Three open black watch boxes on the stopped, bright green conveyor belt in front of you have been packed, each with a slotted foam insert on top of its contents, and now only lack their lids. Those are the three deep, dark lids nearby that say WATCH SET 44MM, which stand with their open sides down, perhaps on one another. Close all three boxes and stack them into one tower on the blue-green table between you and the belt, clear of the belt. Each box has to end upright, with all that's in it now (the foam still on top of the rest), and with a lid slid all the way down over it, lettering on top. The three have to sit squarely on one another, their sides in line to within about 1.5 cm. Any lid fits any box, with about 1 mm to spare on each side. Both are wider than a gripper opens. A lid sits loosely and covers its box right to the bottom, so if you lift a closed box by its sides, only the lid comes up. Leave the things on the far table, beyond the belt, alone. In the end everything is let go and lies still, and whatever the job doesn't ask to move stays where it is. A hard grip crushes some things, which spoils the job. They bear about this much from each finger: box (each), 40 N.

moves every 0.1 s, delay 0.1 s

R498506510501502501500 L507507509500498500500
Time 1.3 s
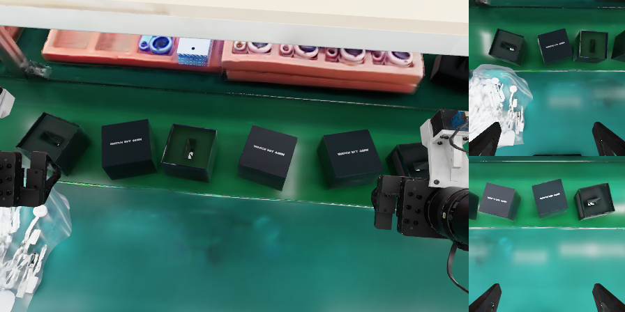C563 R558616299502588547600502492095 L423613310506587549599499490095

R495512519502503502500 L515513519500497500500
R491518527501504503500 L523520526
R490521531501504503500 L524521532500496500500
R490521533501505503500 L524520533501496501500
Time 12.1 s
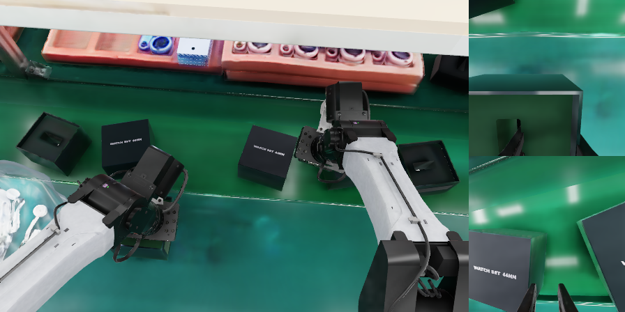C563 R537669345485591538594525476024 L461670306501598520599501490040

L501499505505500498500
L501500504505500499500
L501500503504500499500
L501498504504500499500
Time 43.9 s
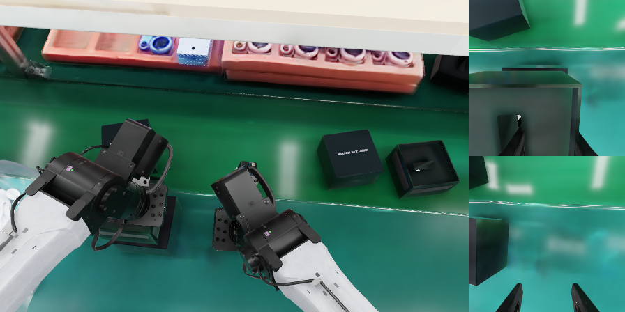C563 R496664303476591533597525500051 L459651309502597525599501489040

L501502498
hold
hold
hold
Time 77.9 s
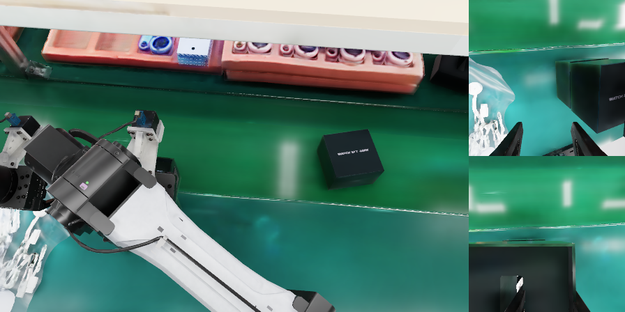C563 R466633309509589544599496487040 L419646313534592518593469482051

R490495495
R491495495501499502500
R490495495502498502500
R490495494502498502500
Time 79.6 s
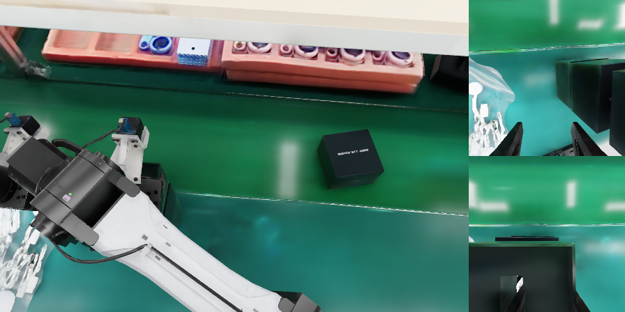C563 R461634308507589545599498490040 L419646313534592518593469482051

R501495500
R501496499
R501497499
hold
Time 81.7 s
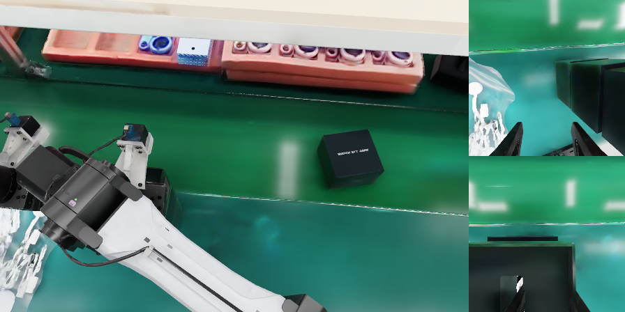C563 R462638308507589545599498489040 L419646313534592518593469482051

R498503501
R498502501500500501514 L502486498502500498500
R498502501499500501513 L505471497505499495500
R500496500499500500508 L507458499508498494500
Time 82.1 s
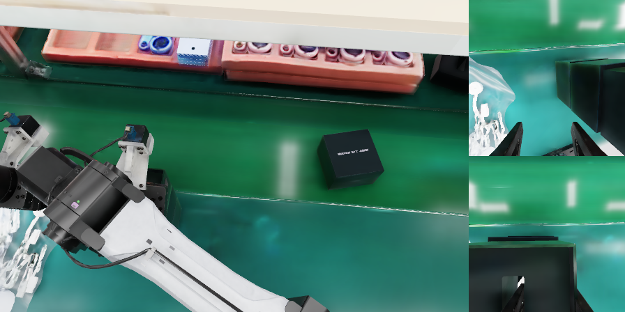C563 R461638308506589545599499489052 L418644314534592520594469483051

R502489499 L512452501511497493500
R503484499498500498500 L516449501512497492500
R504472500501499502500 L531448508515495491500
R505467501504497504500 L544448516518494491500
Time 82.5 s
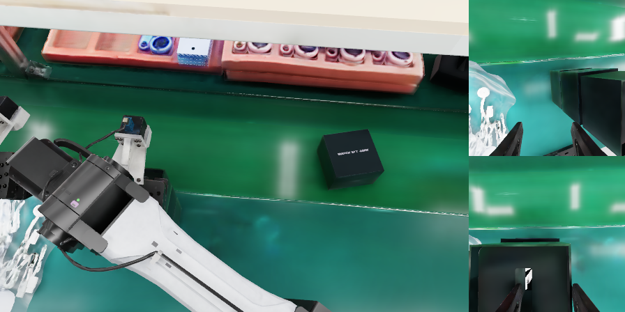C563 R461629308501587549599505489052 L419630316536588532593468482051

R518482507500495499500 L552457518518494491500
R530489513498494496500 L551464521518494491500
R539494518495493495500 L544471522517492491500
R530500513494494495500 L529483518512493492500
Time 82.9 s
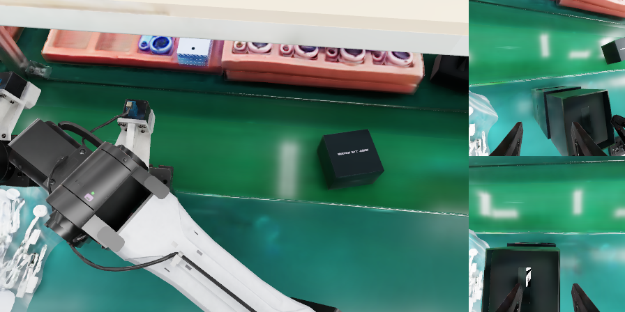C563 R470623313501586551600504491052 L437619320541578547591465479051

R526506511496492498500 L528486519511494493500
R526510511498491500500 L531487520512493494500
R531509515500491503500 L538485520514494495500
R519498518502493506500 L529485516513495496500
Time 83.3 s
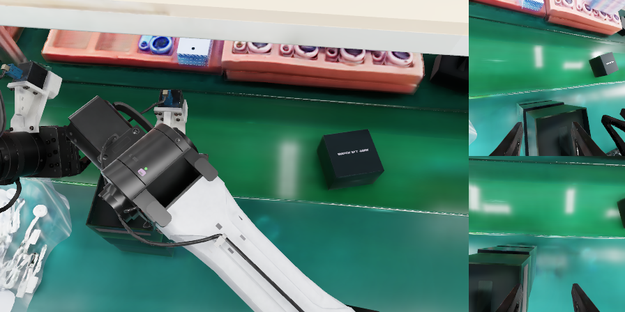C563 R482626316503588548600500494052 L449618324544573553590462478051

R516498519503492507500 L525484518513493496500
R517505517502491505500 L527486519513492496500
R526513516500490504500 L535489519513493496500
R521507516500492504500 L528488515512494496500
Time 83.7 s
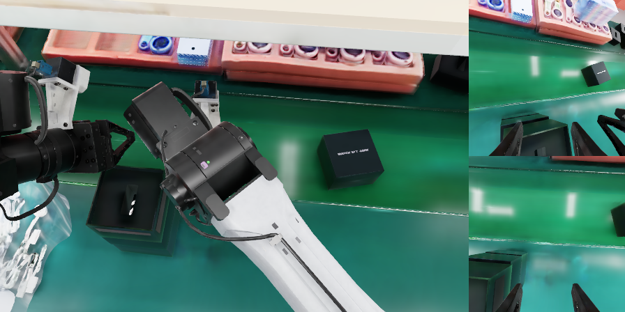C563 R493627320499587549600502497052 L459617327544568559589461478051

R519504517501491505500 L526487517512493496500
R519505517502490506500 L529487518512493496500
R526510516501490505500 L536489518512493496500
R520507515501491505500 L528492516510494496500
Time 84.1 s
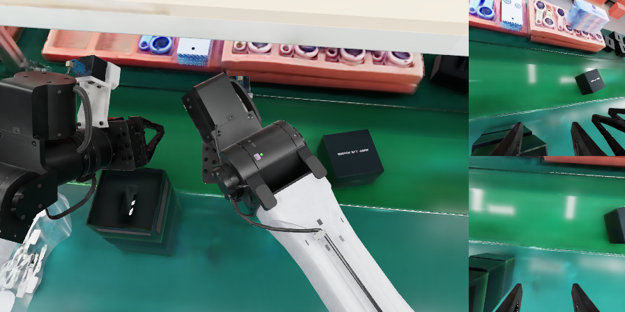C563 R502630323496587549600504500052 L469616328544563564589461477051

R517505516502490505500 L527497519508493496500
R519507517503489505500 L529501520507493497500
R525510518502489506500 L536502521507494497500
R520506516502491505500 L530500516506495497500
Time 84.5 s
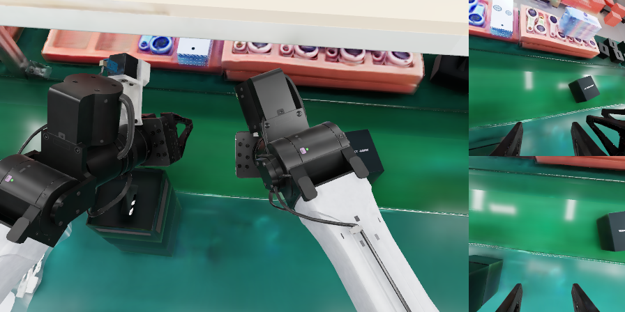C563 R513633327493587550600506504052 L479617332544561567589461477051

R517505516503490505500 L528499517506494497500
R518507516503489506500 L530498517506494497500
R525510517503488506500 L537498519506494498500
R521507516503491505500 L531494516507495497500
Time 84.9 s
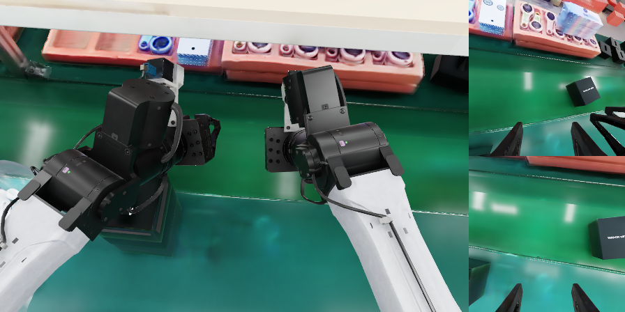C563 R524635331490586550599508507052 L489623334541562567590462480051

R518507516503490505500 L530492516507494497500
R517509517503489506500 L531493516506494497500
R525514519502488506500 L537496519505494498500
R520515517501490506500 L531497515504495498500
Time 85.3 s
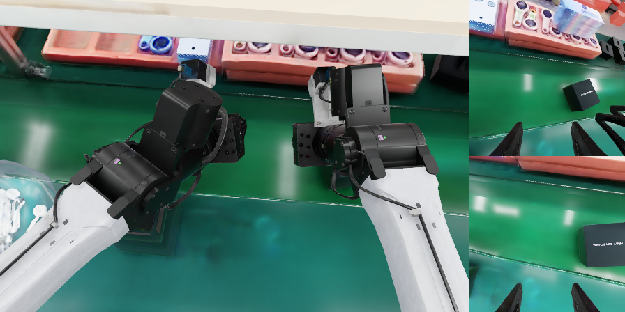C563 R536636335487584553599510510052 L502626337539562568591464481051

R518519517501490506500 L529501514503495499500
R519519518501489506500 L529502514502495499500
R525521520501489506500 L535505515501495500500
R521518518501491506500 L528507511500496500500
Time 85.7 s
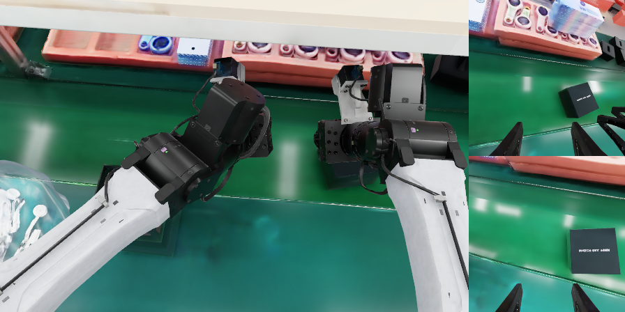C563 R544640337483584552598511513052 L510628341537563569592464483051

R519515519502490506500 L526513508499495502500
R520510521504489507500 L525516508498495503500
R526511524505489507500 L530517511498495503500
R521511520504491506500 L524515507498496503500
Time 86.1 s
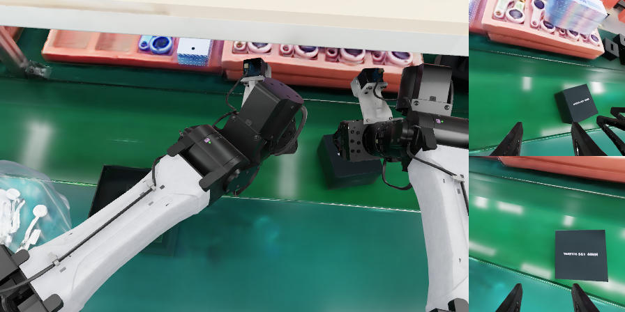C563 R554645341479584551598514517052 L520634344534566568593466486051

R520514518503491506500 L521521505497496504500
R521514519503491507500 L521523506496495504500
R526516522503490507500 L526526509496495504500
R521516515502492507500 L520523506497496504500
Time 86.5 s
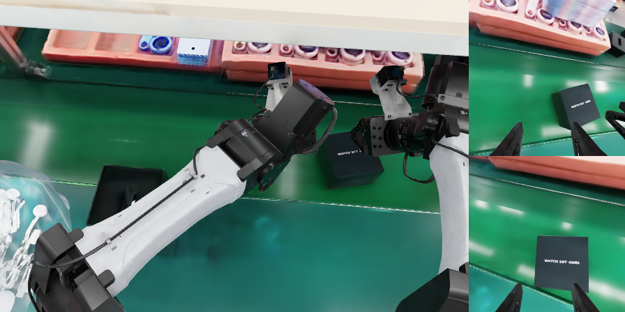C563 R564649346477582552597514520052 L529640346530569565594469489051

R520519512501492507500 L516528503496496504500
R519519512501492508500 L514529503497496504500
R525521518502492508500 L519530506497496504500
R520521513501494508500 L516527504498497504500
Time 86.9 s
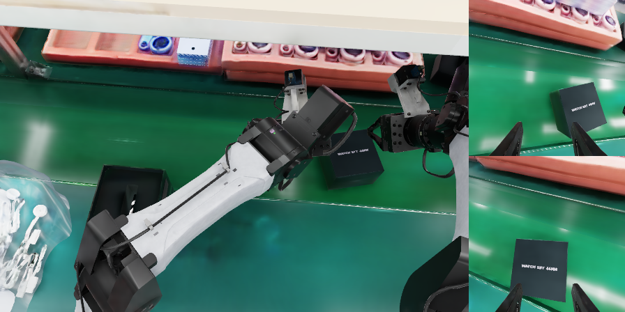C563 R574653350475582552596515523052 L534649348527573562596472492051

R519525510500494508500 L513531502497497504500
R514525509500493508500 L508530501497497504500
R514524512502493508500 L508527503498497503500
R512525509501494508500 L507526503499497503500
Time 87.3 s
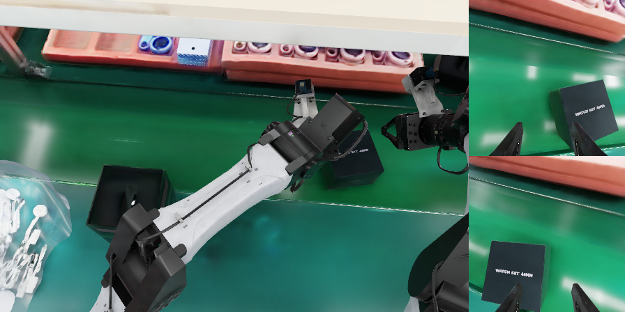C563 R582659354473581551596516525052 L538659349524577559597475494051

R508521506501495508500 L505521501499497503500
R503518505501495508500 L504517500500498503500
R499517503501495508500 L503514500501498502500
R497517503501496508500 L502513500501498502500
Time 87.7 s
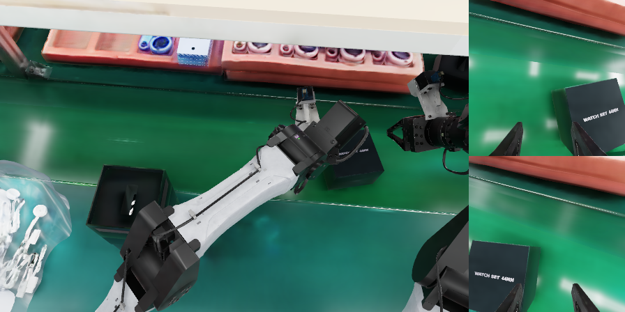C563 R586663355471581551595517526052 L539665349522579558597477496051

R497518502501496508500 L502513500501498502500
R497518502501496508500 L502516500501498502500
R498520503501496508500 L502517500
R498521503501497507500 L502518500501498502500
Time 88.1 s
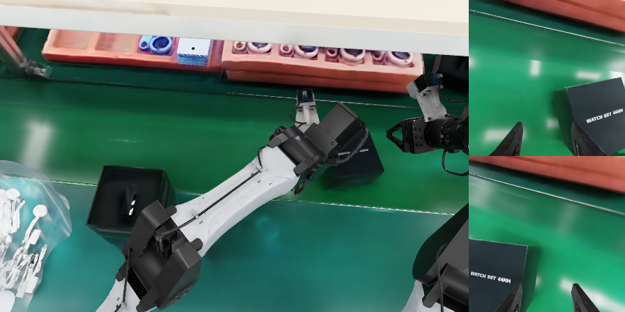C563 R587666355470581550595518527052 L539667349521579557597477496051

R498519503501497507500 L502517500
R497515503502497507500 L503514500
R497514502501497507500 L502512500
R496514501501497507500 L502510500
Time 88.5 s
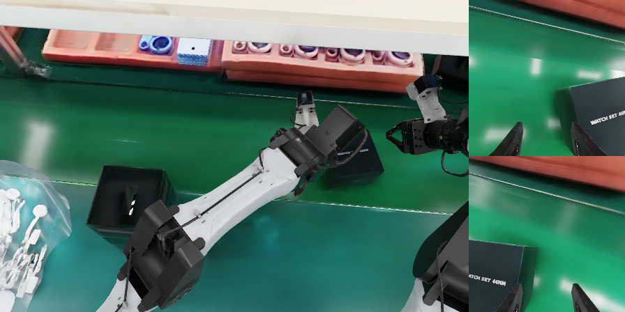C563 R587667355470581551595518527052 L539668349520580557597478496051

R496515501500497507500 L502509500
R495514501501497507500 L502509500
R496512500500498507500 L502509500
R496505500501498505500 L501507500
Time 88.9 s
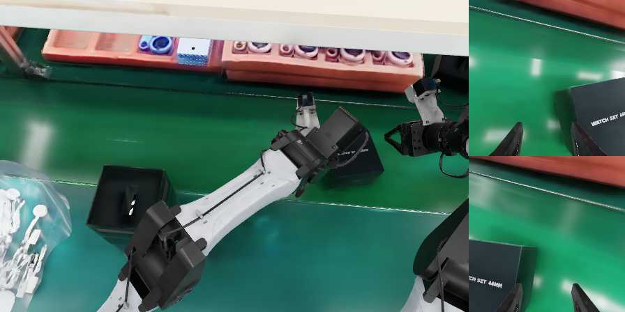C563 R587670355467580550594522528052 L540669349519579558598478497051

R496500501501498503500 L500504500
R497498501
R498499500 L499498501
L500498500
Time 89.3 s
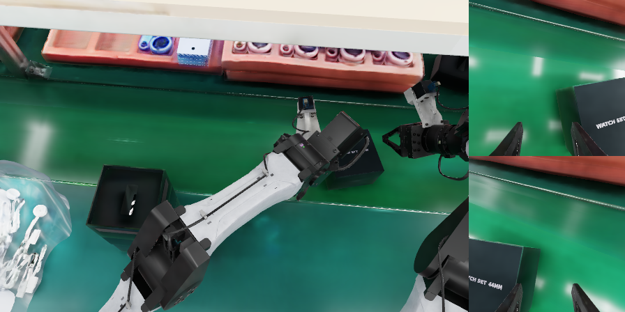C563 R586671355464578550592524530052 L540671349518579558598479498051

L500498500
L500498500
L500498500
L500498500
L500498500
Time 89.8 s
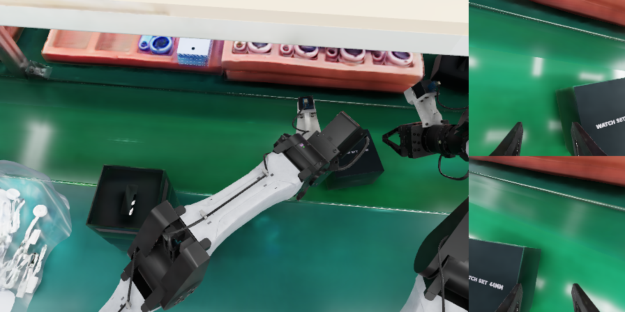C563 R586670355464578550592524530052 L540671349518579558598479498051

hold
hold
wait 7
R503514505502499498500 L503509503502500498500
R504527510504498497500 L507520507504499496500
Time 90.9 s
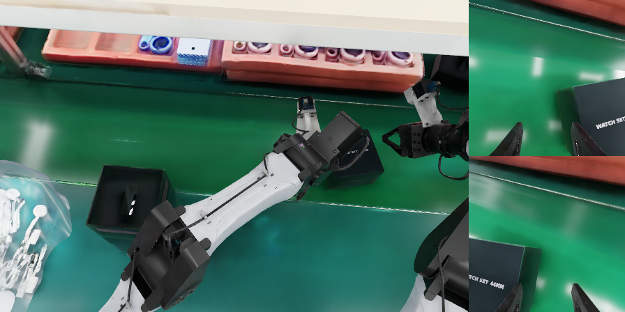C563 R586670355463578550592524530052 L540671349519579559598479498051

R503540508503498497500 L506533505503499497500
R501548503 L505537505502499498500
R498538500500500499500 L505531504
R498524501 L504529502500499501500
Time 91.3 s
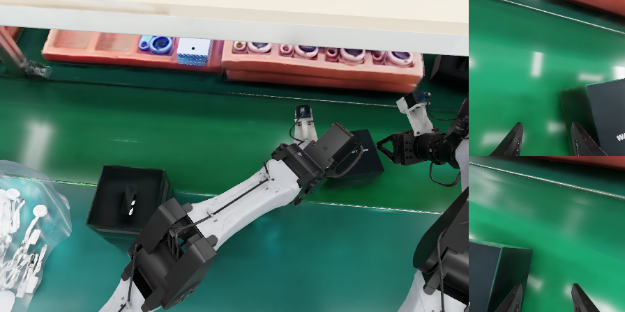C563 R586684355463579549592524531052 L541681349519578559597478498051

R495509502502500499500 L505520501
R492503500 L508512501
R482500495498499503500 L516498502502501497500
R474496491496498505500 L522489501503502494500
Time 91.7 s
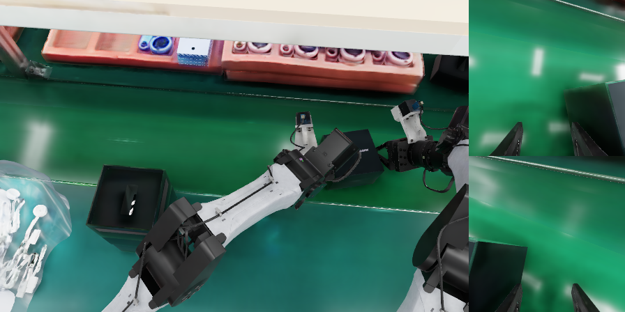C563 R585688355463579549592524531052 L543685350519578559597478498051

R466492491495496508500 L528485498503503491500
R460492488494495511500 L535482497504505488500
R455491486493494513500 L540482494504506486500
R448492484492493515500 L545480492504508484500
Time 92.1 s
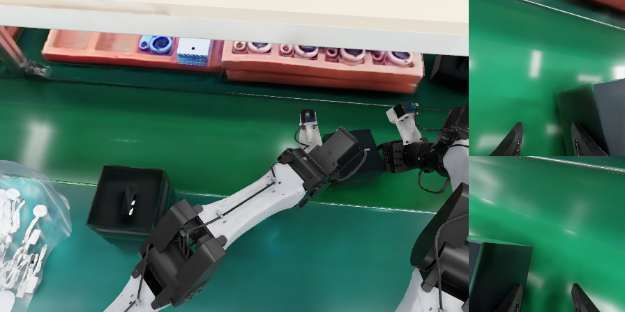C563 R584688355462579548592525531052 L544683350520577560597477498051

R451479487493493514500 L543468492504507485500
R453466490495493513500 L542455492505507485500
R454454491496493512500 L542448492504507485500
R455445493497493511500 L542446493504507484500
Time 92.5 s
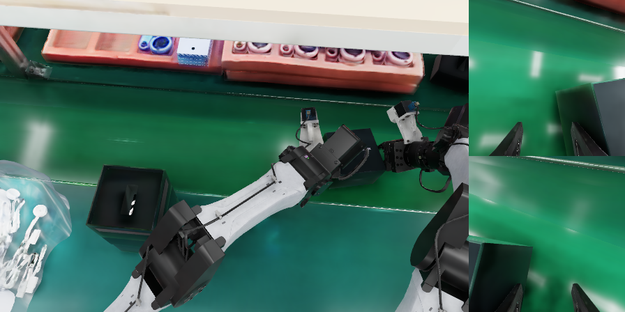C563 R584685355462580547592526530052 L543679350519578560598478498051

R455445493498493511500 L542448493504507485500
R455449493498493511500 L542455492504508485500
R453465490496493512500 L541469490503508486500
R452477489495493512500 L540480488502508486500
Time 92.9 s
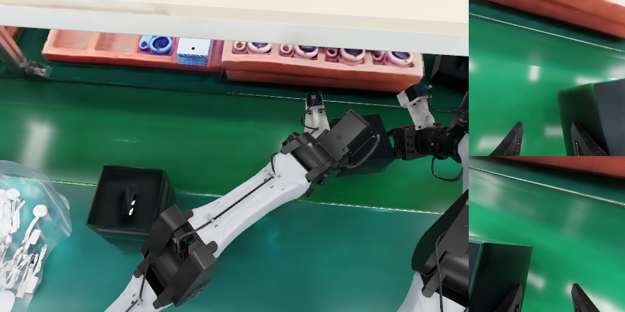C563 R585673356463579549592524531052 L544667351520576562597476498051

R452483488495493512500 L540486488501508486500
R453484489496493512500 L540487489502508486500
R453484489496493512500 L541487489502509486500
R454484489496493512500 L541487489502509486500
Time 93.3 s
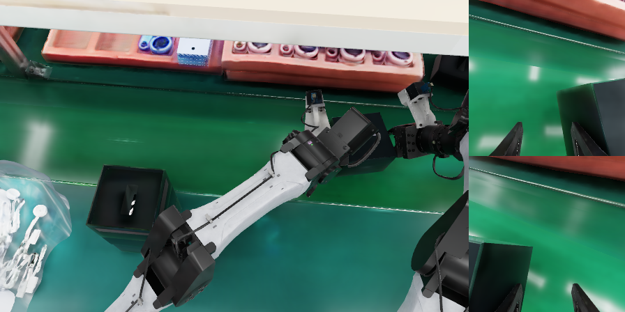C563 R584673356463579549592524531052 L544667351519576562597477498051

R454484490496493512500 L541487489502509486500
R454484490496493512500 L541487489502509486500
R446475483495494514500 L532476487501511487500
R439466477494495515500 L522465485501512489500
R440466477494495515500 L523465485501512489500
R433449476497495515500 L517446482503513487500
R438454480498495515500 L521453485503512486500
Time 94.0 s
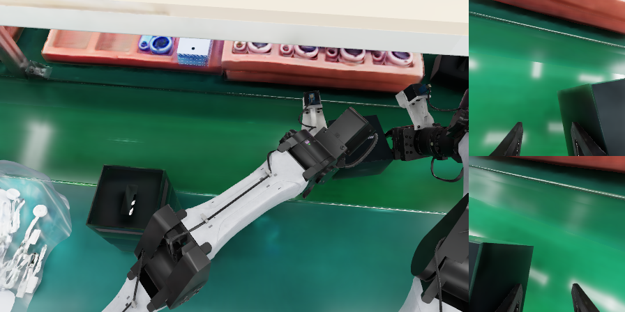C563 R581669353463580548592526529052 L541665349518578560598479497051

R433447474498495515500 L516447480502513487500
R442456480498495514500 L524457484503513487500
R435452472499496515500 L515454477502513488500
R439462476498495515500 L519464480502512488500
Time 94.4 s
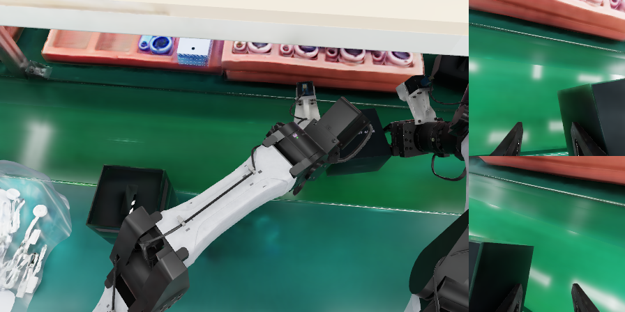C563 R576660350463579549593526527052 L535655346519577561598479495051

R434453471499496515500 L512456475502513489500
R441457479501495514500 L520463482502512488500
R436452472502496514500 L510459475502513490500
R442461477502495513500 L517468479502513490500
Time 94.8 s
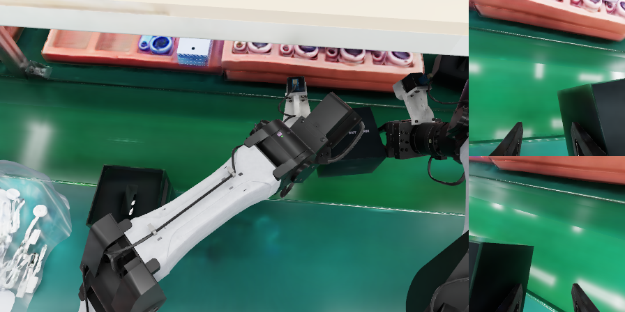C563 R569651344463578551593527525052 L528646342520577561598481492051

R436455473503495513500 L507464473502513491500
R432449468505496513500 L501460470502514491500
R437457472504495513500 L507468473502513491500
R436451469505496513500 L503464470502514492500
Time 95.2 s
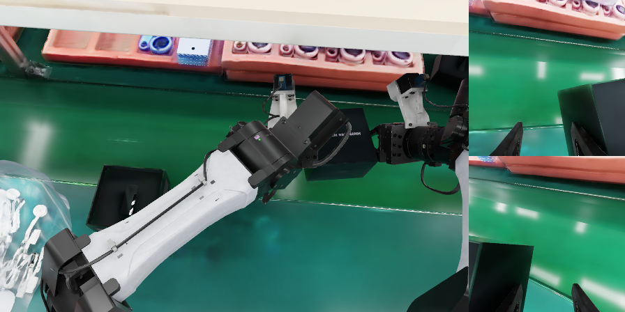C563 R561643338463577553593528524052 L520638336520576562598482490051

R437455469505496513500 L503468470501514492500
R443468472502495513500 L509480473500514493500
R442466472503495513500 L508479473499514493500
R445467473504495513500 L510482474499514493500
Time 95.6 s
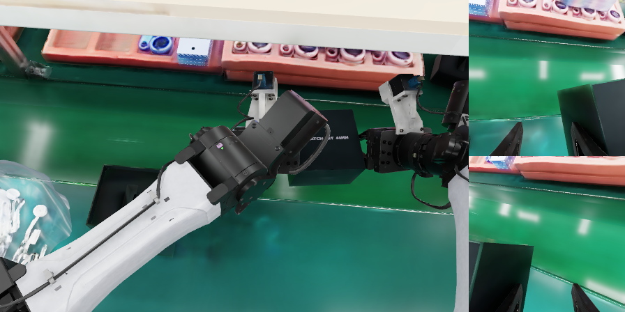C563 R553636332464575556593528522052 L513630332521575563598483487051

R440467468504496513500 L502482469499515494500
R436462467506496512500 L497479467499515494500
R437459469507496512500 L497479469499515493500
R438460471508496512500 L496481470499516494500
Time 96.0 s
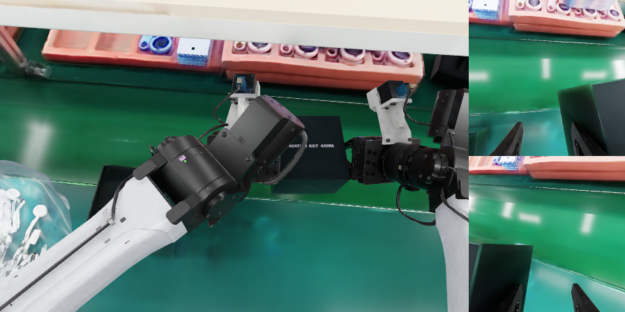C563 R543630325465574557594529519052 L503623325521574564598486484051

R439464472507497512500 L496485470498516494500
R441467474507497512500 L496489471497517495500
R440465476508497512500 L495490471497517495500
R440464478509498512500 L494490472497518495500
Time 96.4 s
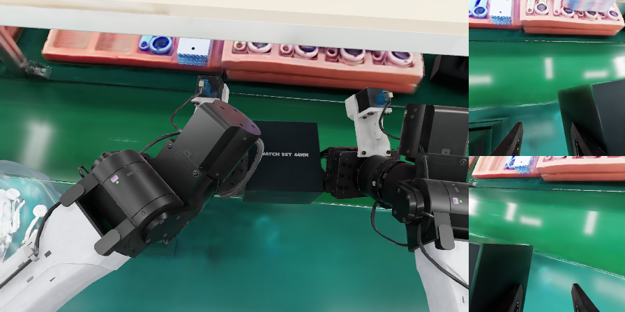C563 R532625318466573560594530517052 L491617319522573565597488481051

R442464481510498512500 L494492473497518495500
R441464484511498513500 L494493474497518495500
R441463486512499513500 L494495475497519495500
R441463489513499513500 L493496476496520496500
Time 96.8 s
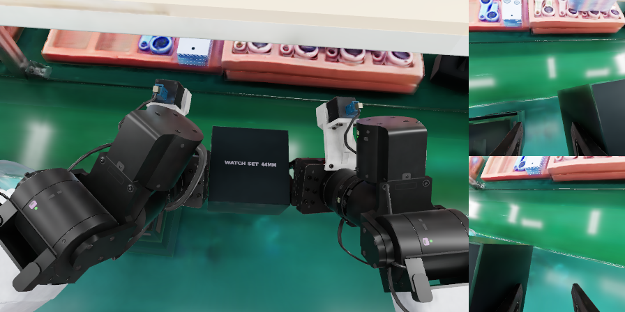C563 R519621312468572562594530515052 L478613314522573565597490478051

R440461493513499514500 L494497478496520495500
R440458497514499515500 L496497479496521494500
R439456499515500516500 L497498480496521494500
R448455503515499516500 L506499482497521493500
